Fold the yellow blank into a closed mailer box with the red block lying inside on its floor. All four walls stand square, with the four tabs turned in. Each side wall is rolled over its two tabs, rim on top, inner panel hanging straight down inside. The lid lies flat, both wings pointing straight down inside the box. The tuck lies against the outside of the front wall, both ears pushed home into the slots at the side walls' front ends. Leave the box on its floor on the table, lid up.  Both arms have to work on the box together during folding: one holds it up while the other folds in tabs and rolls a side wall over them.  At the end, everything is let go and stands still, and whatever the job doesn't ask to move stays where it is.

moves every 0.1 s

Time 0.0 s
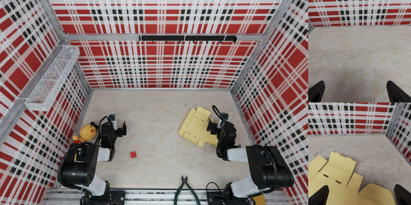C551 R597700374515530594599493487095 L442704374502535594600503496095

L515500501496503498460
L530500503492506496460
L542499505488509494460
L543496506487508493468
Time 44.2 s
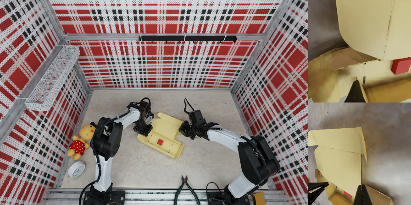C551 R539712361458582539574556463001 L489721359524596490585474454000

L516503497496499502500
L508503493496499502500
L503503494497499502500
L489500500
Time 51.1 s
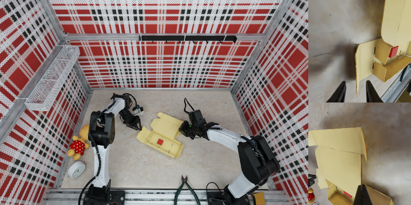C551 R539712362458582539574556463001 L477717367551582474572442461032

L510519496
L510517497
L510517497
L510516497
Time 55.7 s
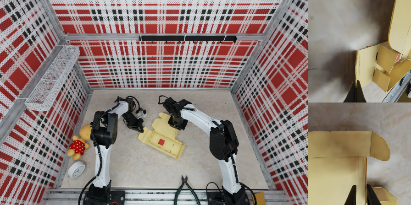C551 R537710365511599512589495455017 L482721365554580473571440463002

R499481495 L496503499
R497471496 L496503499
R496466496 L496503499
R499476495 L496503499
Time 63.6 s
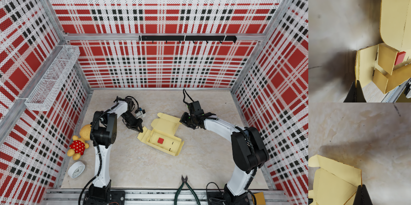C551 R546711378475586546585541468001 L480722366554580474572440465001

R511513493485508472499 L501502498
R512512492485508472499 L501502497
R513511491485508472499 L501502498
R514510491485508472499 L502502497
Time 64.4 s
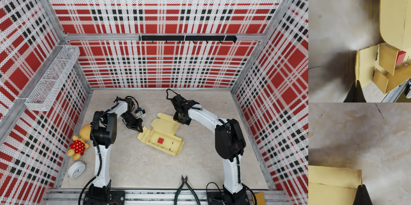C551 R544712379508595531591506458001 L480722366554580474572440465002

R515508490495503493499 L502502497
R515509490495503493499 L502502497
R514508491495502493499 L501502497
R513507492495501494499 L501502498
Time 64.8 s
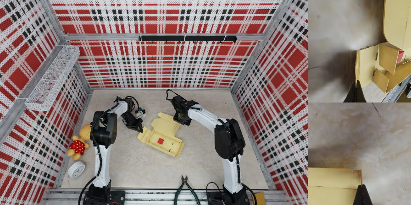C551 R545713378511595529590504456001 L481722366554580474571440464002

R512505493496500495499 L501502498
R510503493497499495499 L501502498
R508502493497499495499 L501502498
R507502494497498496499 L501502498
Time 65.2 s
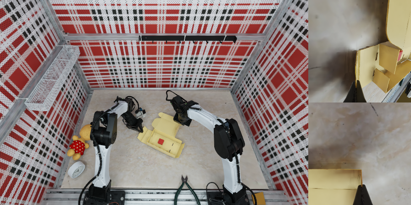C551 R546713378512595529589502455001 L481722365554580473571440463002

R506502495498498497499 L501502498
R505502496498498498499 L500502498
R504502497498498498499 L500502499
R504502497 L499502499
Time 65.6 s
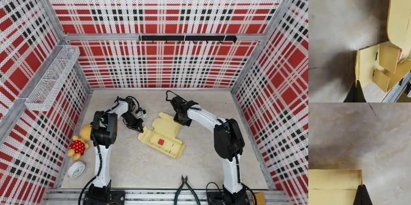C551 R546713377513595528589501455001 L481722365554580473571440463002

R503502498 L499502499
R503501498 L499502499
R503501498 L499502499
R502501498 L498502499
R502501499 L498502499
R502501499 L498502500
R502501499 L498502500
R501501499 L498502500
L497502500
L497502500
L497502500
L501494498503501507500
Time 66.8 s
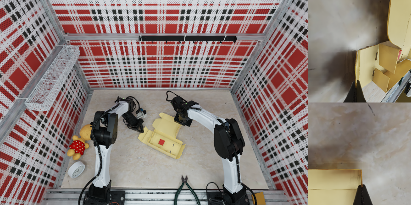C551 R547713377514595527590500455001 L482722365554580472571439463001

L506487495506503513500
L508481494509503518500
L508476493511502521500
R497500501 L509472494512501520500
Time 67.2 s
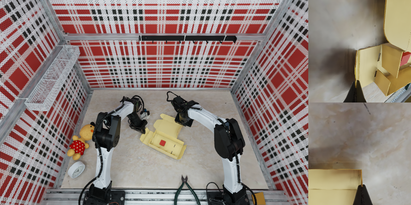C551 R548714376516595525590497456001 L484721363538589475579455459002

R495499503 L509469495513501518500
R494499503502500502500 L511467495514501517500
R494498504503500502500 L513464495514501516500
R495498504503501502499 L517464494514501514500
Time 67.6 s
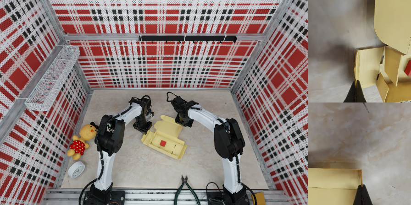C551 R549714375517596524590495457001 L487719361515598485587480455002

R495498505503501503500 L520464492514502513500
R495498506503501503500 L523465491514502512500
R494497506503502504500 L527465490513502511500
R494497506503502504500 L524466491510503504500
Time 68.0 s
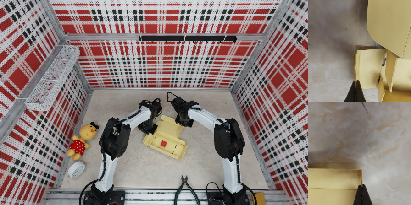C551 R550714375518595524590494457001 L489717359492600497589506454002

R493497506503502504500 L521468493506503497500
R493497505503502504500 L518472494502504492500
R493497505503502504500 L518473495501504490500
R493497505502502504499 L518473494501504490514
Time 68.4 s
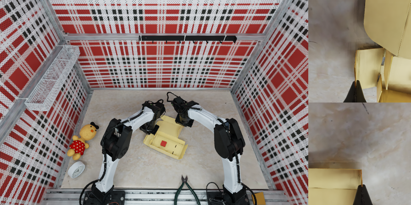C551 R549714376517595525590495457001 L490716359487599500588511454003

R494497504502502503499 L519473494501504489512
R496498502501502502499 L518475495501503489508
R503499495 L510480502502499492500
R507501491496500496499 L502489506502497496500
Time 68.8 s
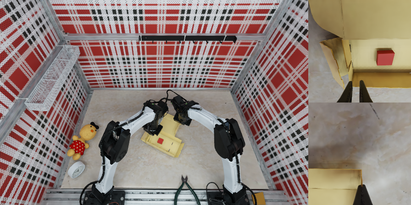C551 R546713379512595530589504455001 L497710356497600500585503448013

R508502490495499496499 L496499506501496499500
R508502490495499496499 L493491504500496501500
R507502491496499496499 L494480503500497501500
R506501494497499497499 L496469503
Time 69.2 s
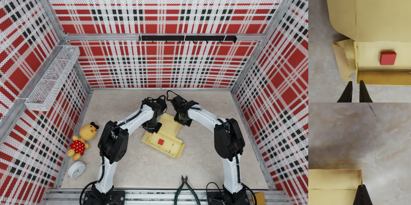C551 R547714377513595528589501455001 L496705357498600501586502450013

R504500497 L496464502
R503500499 L484479505498499499538
R502500501 L473496509495499496537
R502500501 L467508512493499494520
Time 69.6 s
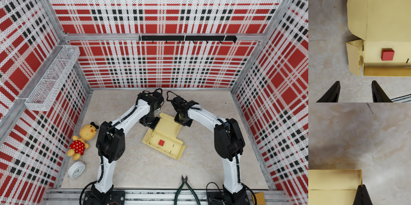C551 R547714376514596526589499455001 L491698361502600500588498452050

R501499501 L470512512493501493500
R501499501 L480511508494503493500
L492510503496504495500
L500515499497504497500
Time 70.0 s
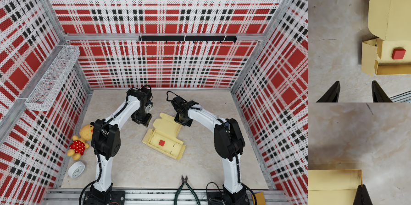C551 R547714376514595526590499455001 L483699365509600496588490453050

L503520498498503499500
L503522498
L503519501
L504517503
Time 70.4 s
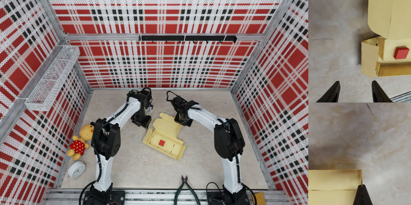C551 R547714376514595526590499456001 L483703363509599493587489453050

L504516503
L504517502
L503516501
L503513501
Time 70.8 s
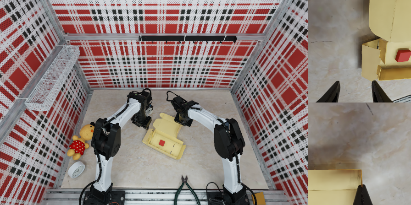C551 R547714376514595526590499456001 L484705364509599494587489452050

L503511501
L503510501
L503509500
L502509500
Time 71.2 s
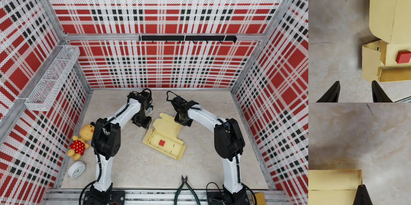C551 R547714376514595526590499456001 L484706364510599495587489452050

L502508500
L501507500
L501506500
L500505499
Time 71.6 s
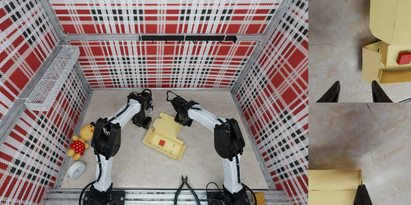C551 R547714377514595526590499456001 L484706364510599495587489452050

L500504500
L500504499
L500503499
L500502500
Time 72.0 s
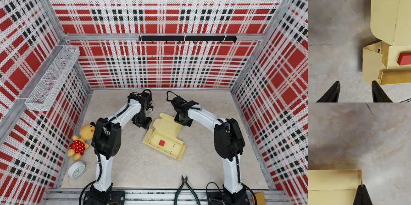C551 R547714376515595526590499456001 L484707364509599495587489452050

hold
hold
hold
hold
hold
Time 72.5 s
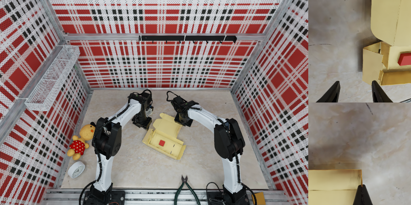C551 R548714376515595526590499456001 L484708364509599494587489452050

L503504497497500494526
L507510495494499489526
L510515492491499484514
L511518492490499481500
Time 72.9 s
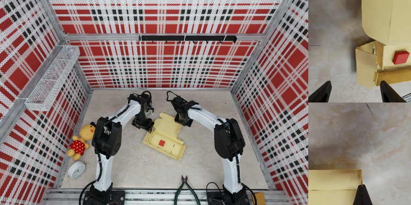C551 R548714376514595526590499456001 L486711362518598488586479453076

L512518494490498479500
L514517494490498478500
L516515494491498477500
L517514494491499476500
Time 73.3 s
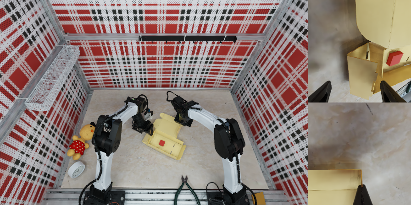C551 R548714376514595526590499456001 L489717359535591478581459458076

L513508496494499482500
L509502500497499488500
L513498498499499492500
L517497495500499494500
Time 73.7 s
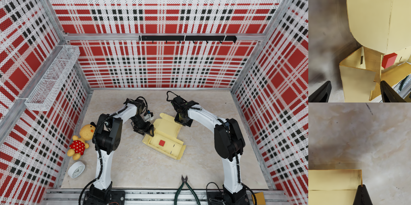C551 R548714376514595526590499456001 L491719358544586475577449461076

L517497493501499499500
L517494492503499504500
L514490495505499507500
L509487498507498510500
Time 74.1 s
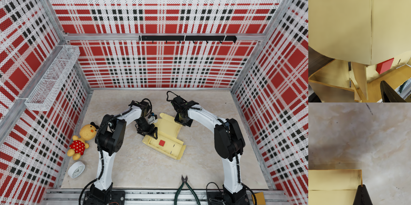C551 R548714376515595526590498456001 L497721355540588474578452459076

L505485500509497511500
L505482502510496511500
L506482502510496511500
L507484501510497511500
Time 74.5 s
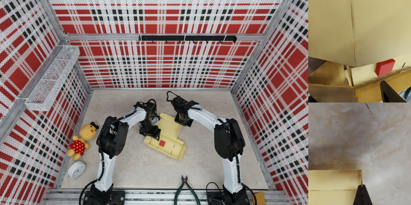C551 R548714376515595526590498456001 L499721353529593479583465456076

L507485502510497511500
L508484503511497511500
L508482504512497511500
L508482504512496511500
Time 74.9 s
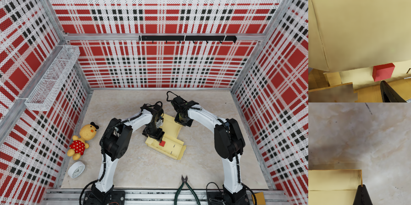C551 R548714376515595526590498456001 L502721351516598485586478453076

L507483504511496511500
L506484505511496511500
L503485506509496507500
L501487507507496504500
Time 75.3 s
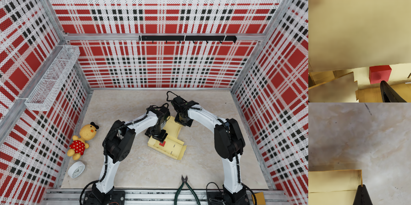C551 R548714376515595526590498456001 L504720351506599492587491452076

L500489507505497501500
L500488507504497500500
L497473508504498500500
L493458510504498501500
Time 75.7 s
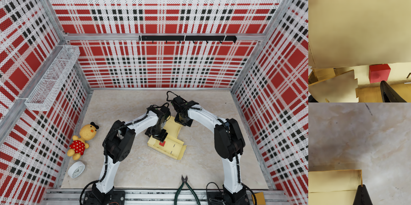C551 R548714376515595526590498456001 L504718352505600493588492453076

L487463511504498500475
L482474508503499500475
L477486506501499501486
L482490504
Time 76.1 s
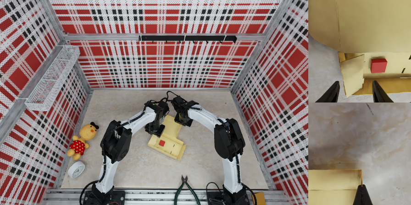C551 R547714376514595527590499456001 L501712355506600495589493454051

L484492503
L486493502
L485493503
L484493503
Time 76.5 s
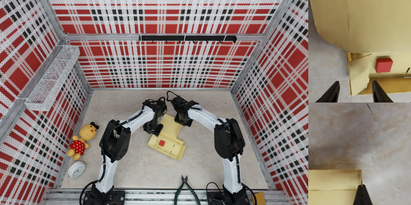C551 R547714376514595527590499456001 L499712356505600495588493454051

L484493503
L486493503
L489492502
L492491501
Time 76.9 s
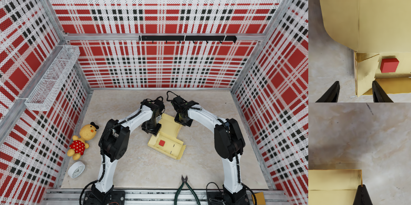C551 R547714376514595527590499456001 L497713357505600494588493454051

L493491500
L493491500
L493491500
L495491501
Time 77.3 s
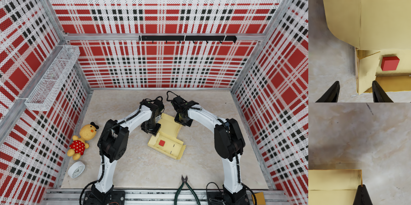C551 R547714376514595527590499456001 L496711357505600495588493454051

L496494501
L498499500
L499502499
L499502499
L499502499
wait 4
L503508497500500501500
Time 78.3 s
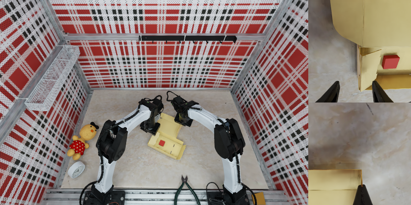C551 R547714376514595527590499456001 L495710357505600496588494454051

L506516494501500502500
L507521495502500503500
L508521499503500502500
L509514504504499500500
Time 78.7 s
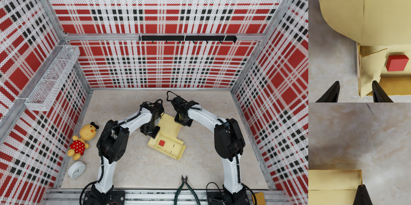C551 R547714376514595527590499456001 L494715354501600495588497453051

L507514506503499500500
L506515505
L505515504
L504517503
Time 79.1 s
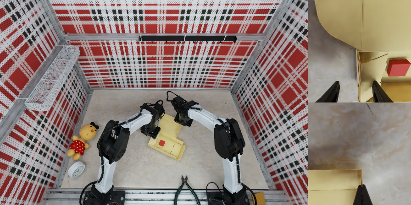C551 R547714376514595527590499456001 L495717355502600497588497453051

L503518503
L504517503
L503518503
L503519502
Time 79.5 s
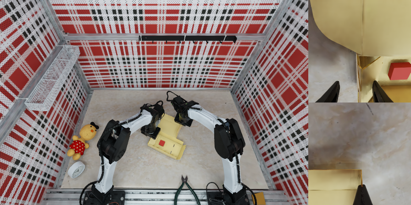C551 R547714376514595527590499456001 L495719355502600498588497453051

L502518502
L502516502
L503513502
L503512502
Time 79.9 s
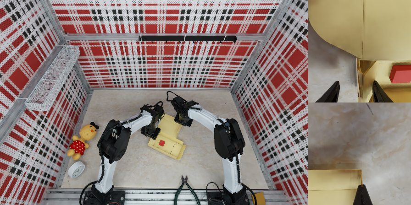C551 R547714376514595527590499456001 L495720355502600498588497453051

L502512502
L502510501
L502505501
L502501500
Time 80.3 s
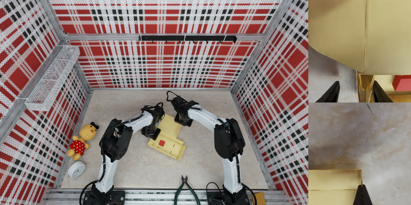C551 R547714376514595527590499456001 L495723356501600497588498453051

hold
hold
hold
hold
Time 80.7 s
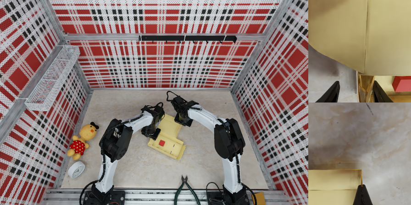C551 R547714376514595527590499456001 L495723356502600498588498453051

L500500500500500500460
L500500500500500500460
L501500499500500500469
L501499499500500500489
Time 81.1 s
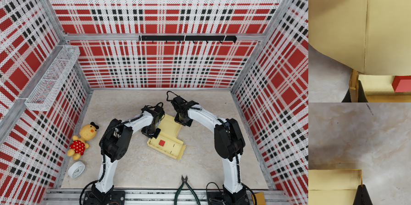C551 R547714376514595527590499456001 L495723356501600498588498453005

hold
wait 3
R499500498 L500500499501500501497
R498500496 L501500499502500503497
R497500494 L501500499503500505497
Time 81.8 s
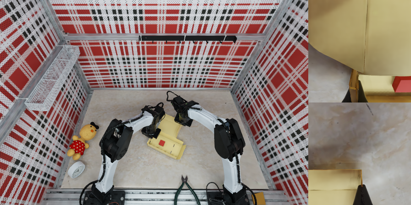C551 R547713376514595527590499456001 L495723356500600499589500454004

R496501492 L501500499503500506497
R495501490 L501500500502500504497
R494502488 L500500500
R494502490
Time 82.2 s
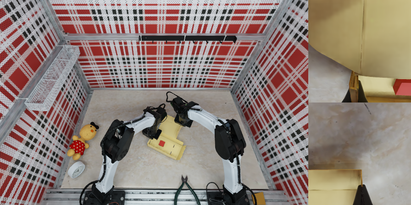C551 R547713375516595528589498455001 L495723355496600501588504453004

R494502492
R495503493 L501500503
R495503494 L502499503
R495503494 L502499503
R495503494 L502499503
R495503494 L502499503
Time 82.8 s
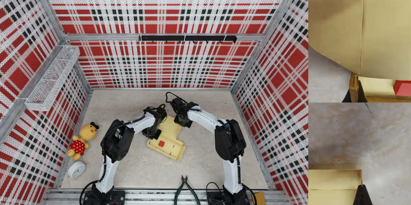C551 R547713375516595528589499455001 L495723355495600500588505453004

R496502494 L502499503
R496502495 L503499504
R497501496 L503499504
R497501497 L503499504
R498500497 L503498504
R498501497 L503498504
R498500497 L502498503
R498500497 L502498503
R498501497 L502499503
R498501497 L503499503
R498501497 L503499502
R498501498 L503499502
R498501498 L502499503
R498501498 L502499503
R498501498 L502499502
R498501498 L503499502
R498501498 L503499502
R498501498 L502499503
R498501498 L502499503
R498501498 L502499502
R498501497 L503499502
R496501495 L502499502
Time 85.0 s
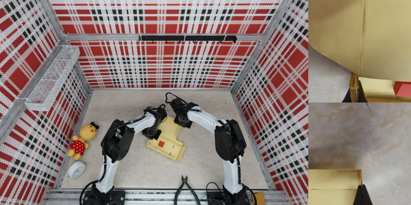C551 R547713374516595528589499455001 L494723354494600500588505453004

R495501493 L502499503
R495501491 L502499502
R495500492 L502499503
R495500494 L503499504
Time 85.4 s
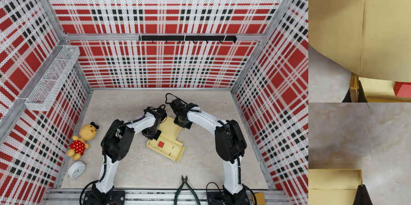C551 R547713373516595527589499454001 L494723354493600499588505452004

R495500495 L503499505
R495500495 L504499504
R495500496500498500520 L504499505
R495500496500498500520 L504499505
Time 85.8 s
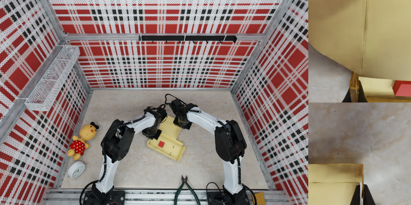C551 R544713371514596526590499456013 L495723355495600501588505453004

R498499499501499499513 L501499502
R508501504501502498500
R514503509503503496500 L496501494497500502497
R514501513504504496500 L490503485493501505497
